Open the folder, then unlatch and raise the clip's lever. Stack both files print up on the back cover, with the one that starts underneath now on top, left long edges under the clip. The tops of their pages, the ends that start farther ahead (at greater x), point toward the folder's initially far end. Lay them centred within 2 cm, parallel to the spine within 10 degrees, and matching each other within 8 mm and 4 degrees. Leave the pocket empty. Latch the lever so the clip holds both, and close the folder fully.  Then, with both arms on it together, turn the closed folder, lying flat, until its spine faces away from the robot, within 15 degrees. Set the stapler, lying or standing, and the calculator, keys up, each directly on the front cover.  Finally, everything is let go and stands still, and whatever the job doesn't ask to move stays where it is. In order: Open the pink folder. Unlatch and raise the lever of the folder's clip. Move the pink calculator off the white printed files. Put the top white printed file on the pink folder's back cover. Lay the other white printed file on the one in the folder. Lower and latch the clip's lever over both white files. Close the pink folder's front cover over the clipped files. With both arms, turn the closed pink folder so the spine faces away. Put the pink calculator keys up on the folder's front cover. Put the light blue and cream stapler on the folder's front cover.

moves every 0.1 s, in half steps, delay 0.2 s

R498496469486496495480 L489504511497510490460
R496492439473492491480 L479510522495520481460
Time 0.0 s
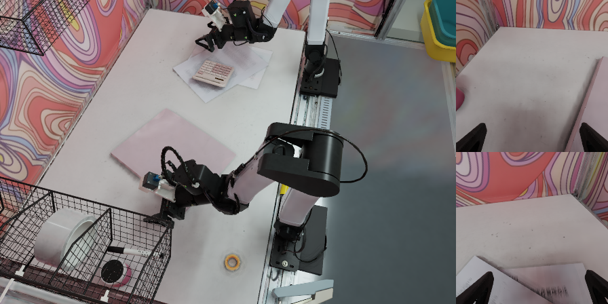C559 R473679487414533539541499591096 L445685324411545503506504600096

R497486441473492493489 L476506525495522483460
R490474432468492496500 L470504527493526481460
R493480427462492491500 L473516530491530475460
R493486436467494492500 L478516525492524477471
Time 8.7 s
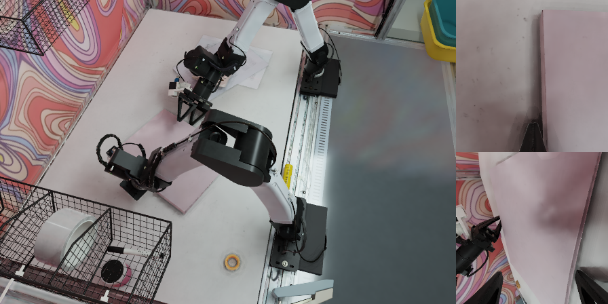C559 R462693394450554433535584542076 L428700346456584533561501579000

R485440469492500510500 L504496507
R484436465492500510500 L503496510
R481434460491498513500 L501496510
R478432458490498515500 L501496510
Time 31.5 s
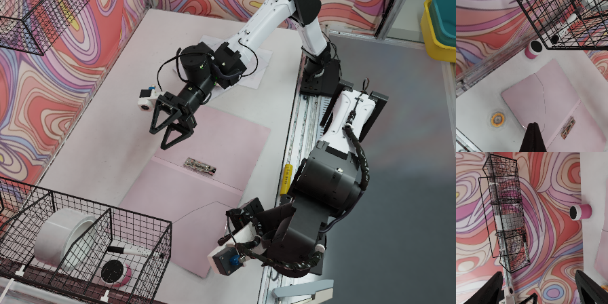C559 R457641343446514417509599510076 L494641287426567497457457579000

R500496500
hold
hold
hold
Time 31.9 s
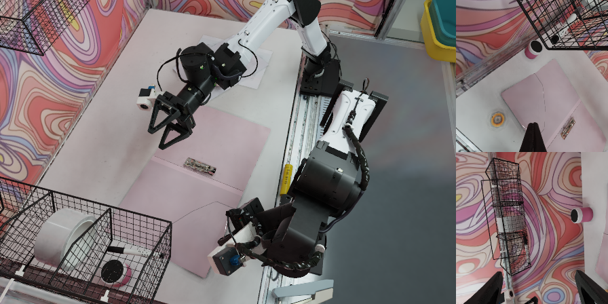C559 R456640343444512418508599510076 L494641287426567497457457579000

R516520521505500497500 L494516518505502497536
R528538542511500493500 L488530540511502493536
R539554562513500488500 L484546556516502491523
R545540575512502491500 L485558554522494488500
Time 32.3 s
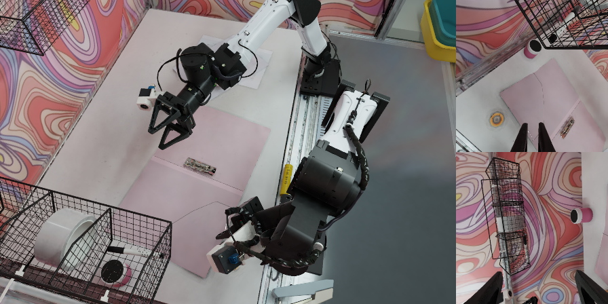C559 R457642343444514418508599511076 L493641289426567498459456580023

R545514577509500495500 L487560543524488487500
R544504577508500498500 L484558540522486488500
R543510573508500498500 L483556538522484488500
R546522571509498495500 L484556540520484488500
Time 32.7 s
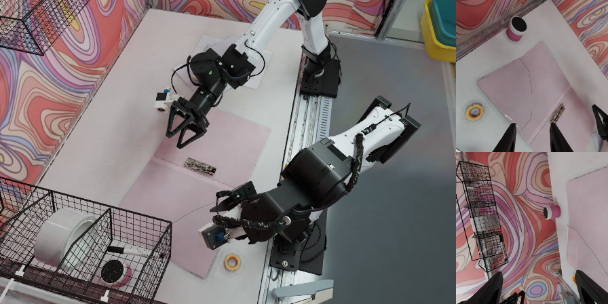C559 R464655352445526421517596520076 L491648302430570511463451579035

R548532570511498493500 L483554538520484488500
R548538570511498493500 L484554540520482490500
R548540570511498493500 L482554540518482491500
R545540569511498493500 L482552542519484493500
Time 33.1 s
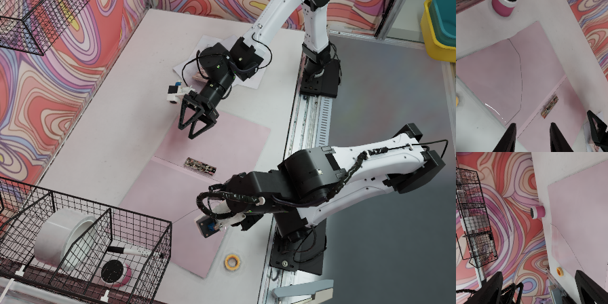C559 R470662363445534423521594527076 L490656312435573520461445574035

R544544563511498493500 L480550543519484493500
R543546561511498493500 L482550542519484493500
R543550559511498493500 L481550546519486493500
R539558552510498491500 L484552548519486493500
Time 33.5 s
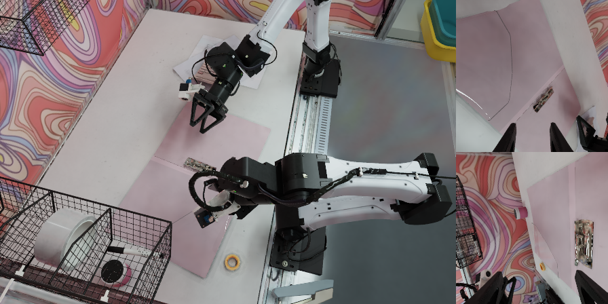C559 R475670371446541426525591533076 L489663321439575527458441569035

R533562545510498491500 L484554550519486493500
R531566539510498491500 L487554551519486493500
R524564529507496494500 L488554555521488492500
R518564520505498495500 L490552555521488492500
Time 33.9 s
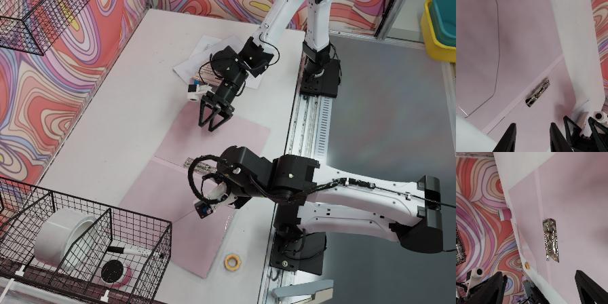C559 R480681380448549430529587539076 L489672332444575536455436563035

R514560513502498493500 L491548550519488495500
R513542511500498494500 L487532530514488498500
R513528511 L488526524513488501500
R516524512500498494500 L491524521511490501500
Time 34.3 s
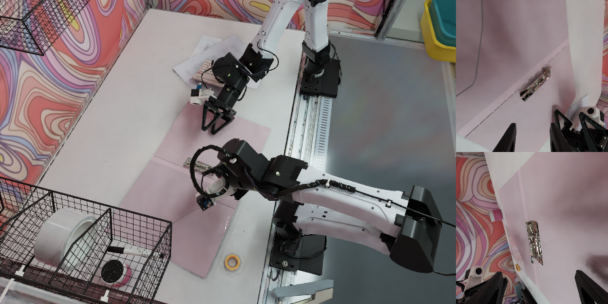C559 R482688381449551431530586542076 L490679342449574543451434557035

R518528514502498491500 L497530521508492498500
R521532515503498489500 L498530517505492497500
R521534515503498489500 L495524512504492499500
R521534515503498489500 L496524509504492499500
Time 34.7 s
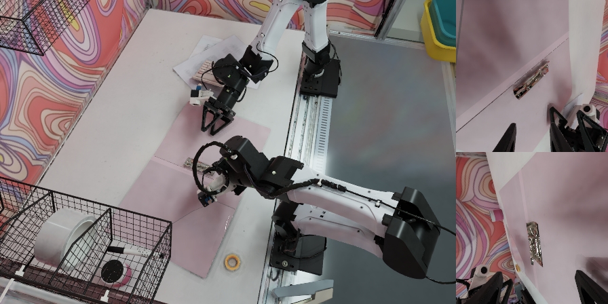C559 R481689381448550431528587541076 L490682347449572547450431552035

R521534515503498489500 L498524507504494499500
R521532515503498489500 L499524504502494499500
R521532515503500489500 L499524504502494499500
R521530515503500489500 L499522502
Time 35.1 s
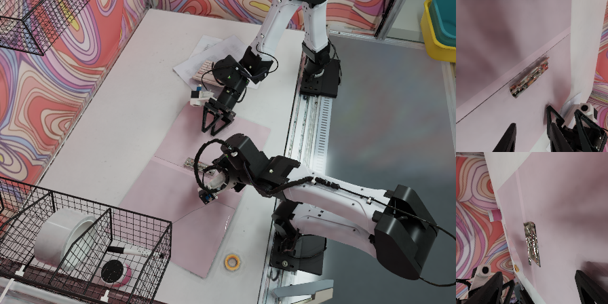C559 R481690381449551431529586542076 L490683349449571549449430549035

R521530515503500489500 L497520497
R519528516501500489500 L496518493
R519528516501500489500 L497516490
R519528516501500489500 L499518490
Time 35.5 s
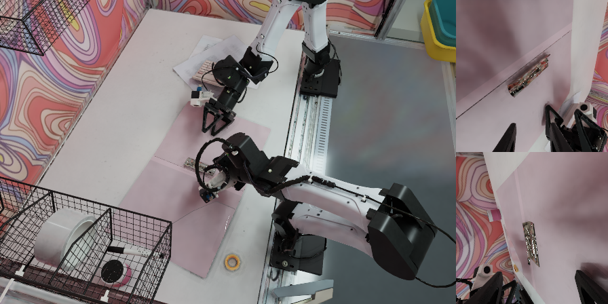C559 R482690381449551431529586542076 L490684351449570550448429547035

R516524512501500489500 L501520489496496499500
R510516508502500491500 L501516489
R510516508502500491500 L500508494
R510516506502500493500 L497502497
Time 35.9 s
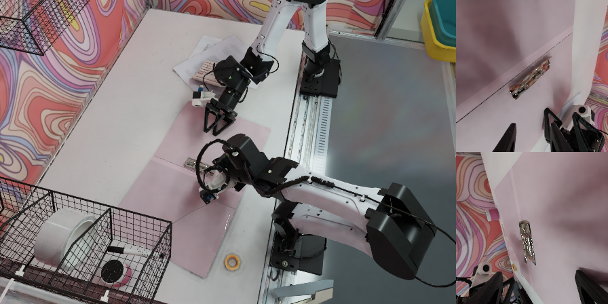C559 R483691382449551431530586542076 L490685351449570549448429547035

R510516506502500493500
R508516506504500493500
R507516504504500493500
R507516504504500493500
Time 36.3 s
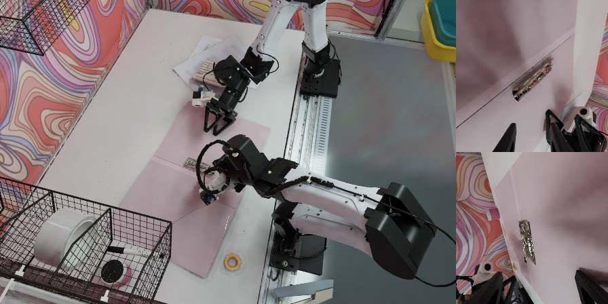C559 R483691383450551430530586541076 L490686350448571549448429547035

R507516504504500493500
R507514504504500493500
R507514504504500493500
R507514504504500493500 L495524505
R507514504502502493500 L489546511500504500500
R507514504503502495500 L485552512
R507514504503502495500 L477536516503504503500
R507514504505500495500 L469504523509502510500
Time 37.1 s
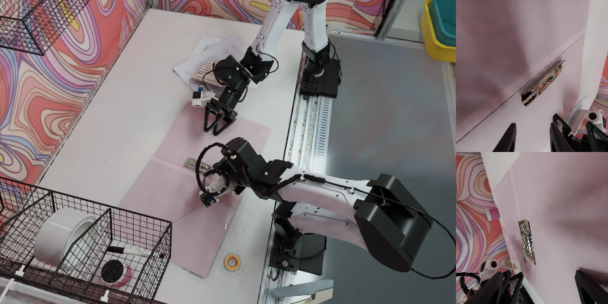C559 R483691383450551430530586541076 L491693350451574546445433550035

R505514505505500495500 L469496523509502510500
R507514504505500495500 L470496520506502507500
R507514504505500495500 L470494518505502503500
R507514504505500495500 L477490514
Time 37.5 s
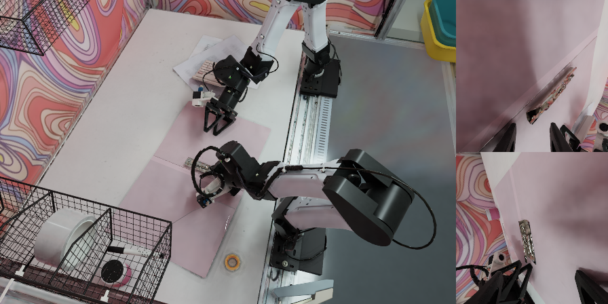C559 R483691383450551430530586541076 L487697352450573547446431549035

R505514505505502495500 L484484510
R505514505505500495500 L490474509494504491500
R505514505505502495500 L488466509488504485500
R505514505503502495500 L479452514479502475500
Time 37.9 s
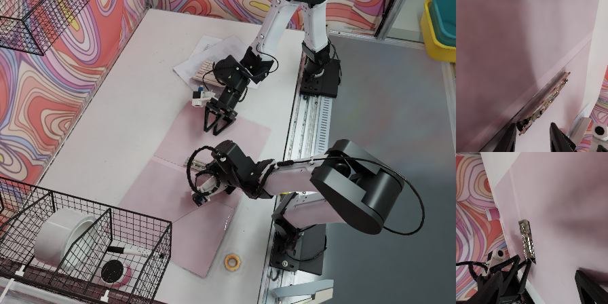C559 R483691383450551430531586541076 L484697353449572547447431549035

R507514504505500495500 L473444516473502468500
R506514507505502495500 L463446518467502463500
R505514505505500495500 L471466508461500455500
R505514505505500495500 L471492501455500450500
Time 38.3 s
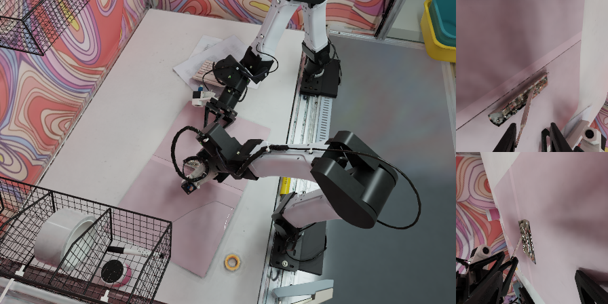C559 R483691383450551430531586541076 L478688358456580542442440554035

R505514505505500495500 L465500501455500448500
R507514504505500495500 L466510497453500448500
R507514504505500495500 L471514493453500448500
R504484501502500499500 L484522488454500450500
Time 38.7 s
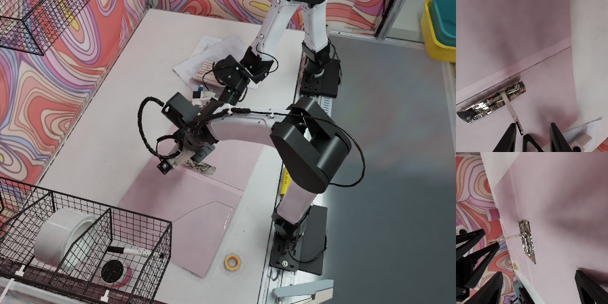C559 R483691383450551430531586541076 L467684364473592527432462563035

R500456500501500502500 L491526484456500452500
R502448506515500500500 L526498460465498462500
R497440511526498503500 L558466439473498470500
R488436509527498509500 L569450434480498479500
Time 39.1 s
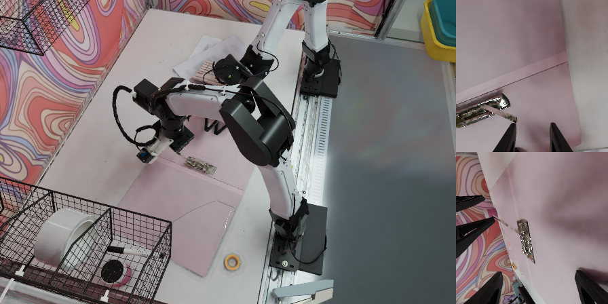C559 R484692384452554431534584543076 L458687369491599511428486568035

R483426513533496516500 L551444445486514485500
R479418514538494519500 L531450454489530490500
R476412519543492522500 L519466456489544490500
R475412523546490523500 L509472458490550494500
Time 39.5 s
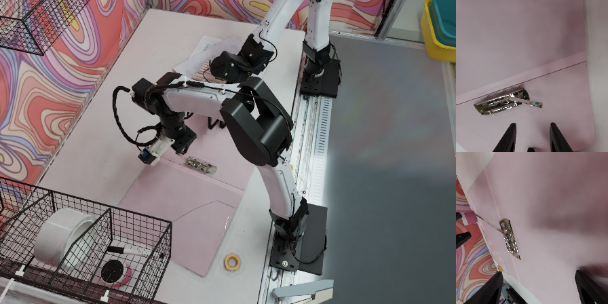C559 R487692389459571443542571557076 L463683364499600505430496571035

R479422530549490520500 L502472460493554496500
R483430536550490518500 L498472463493556496500
R481434538550492518500 L498472463495556497500
R481438538550492518500 L496474464495558497500
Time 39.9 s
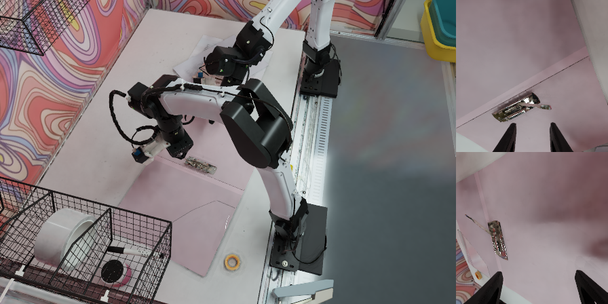C559 R488688394463584461540553575076 L462683360501600503448498585035

R479446539552490517500 L498478463495558495500
R477452539552490517500 L498478463495558495500
R475464540554490515500 L497480466495558495500
R476470542555492512500 L497482468495558495500
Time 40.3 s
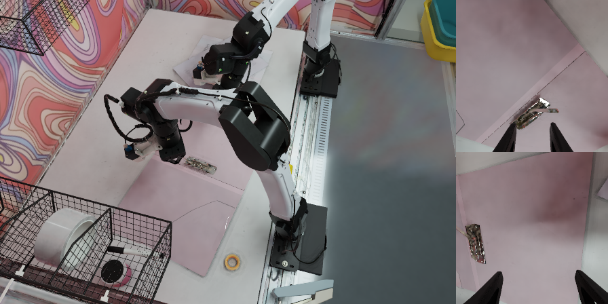C559 R490684401466592483538530588076 L460682356501600502472498596035

R474472540555492512500 L497484468495558495500
R472470541554492515500 L497486468495558495500
R472470541554492515500 L497488468495558495500
R472472541554492515500 L496490468495558495500
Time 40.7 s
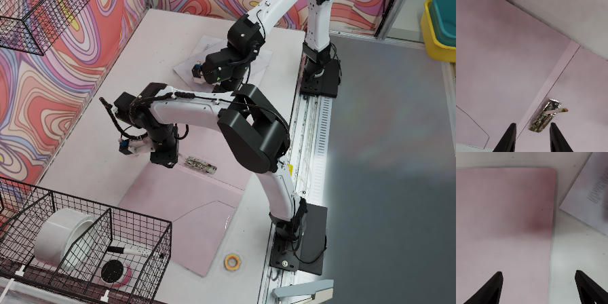C559 R491685409470595509534502594076 L457681352500600502500498600035

R469472537553492513500 L494492469495558495500
R469474537555492512500 L494492469495558495500
R467476538556492514500 L498494476494544493500
R469476537556492514500 L504496482494528493500
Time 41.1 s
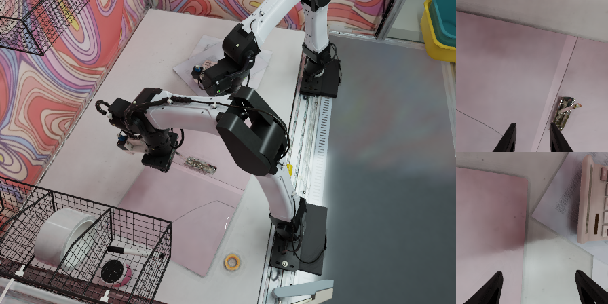C559 R491686417473590533530475592076 L455681348500600502527498596035

R468478535551492513500 L510496489494514493500
R467476530545492515500 L512494491496506493500
R464474522540492516500 L512494491495502491500
R467470509526492518500 L512494491495500491500
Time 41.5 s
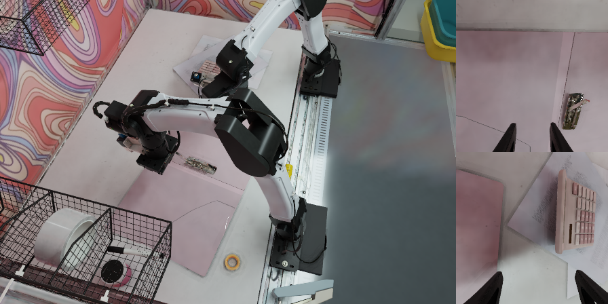C559 R491688423474579556526450583076 L453681347500600502540499591035

R466470503522494519500 L510496491496500493500
R467472501519494518500 L510498491497500495500
R465478501521494517500 L507500494
R468482504523494517500 L503500497
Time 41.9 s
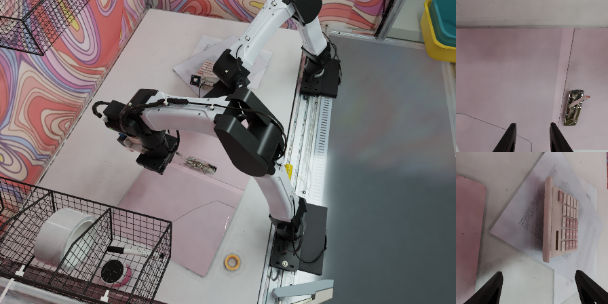C559 R490688427474570566523438575076 L454680347502600500542499591035

R469480502521494517500
R470476498515496519500
R471474491507496519500
R472472487503496520500
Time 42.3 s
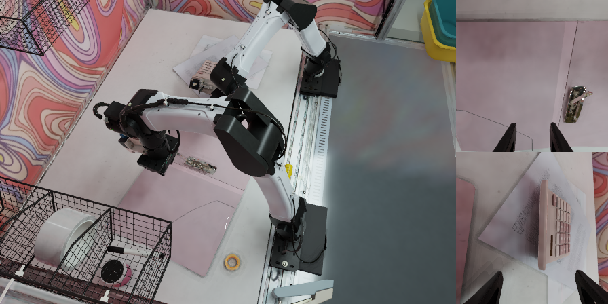C559 R490689430474563573521430568076 L455680346503600499542499591035

R472474487501496518500
R471476485501496518500
R473476484501496518500
R478480487500496515500
